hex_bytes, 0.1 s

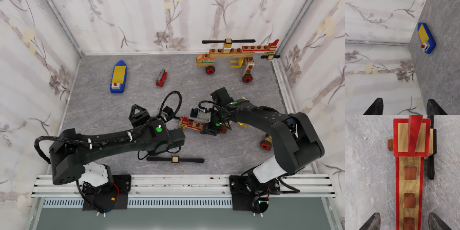R 121 833 376, -48 88 7, 18 1 98, 57. L -147 648 357, -43 25 87, 22 96 -17, 49. Camera 879, -2 88 47, 100 2 0

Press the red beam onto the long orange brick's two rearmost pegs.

80080581C80080080067A8008008008008008007D9
